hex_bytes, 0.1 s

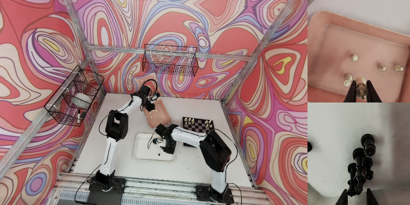R 133 858 309, 10 99 -5, 34 1 94, 24. L 14 782 617, 46 84 29, 59 -5 -80, 13. Camera 882, 2 76 65, 100 -3 0

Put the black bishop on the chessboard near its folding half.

804802811800800800BA2800800800800800800E47
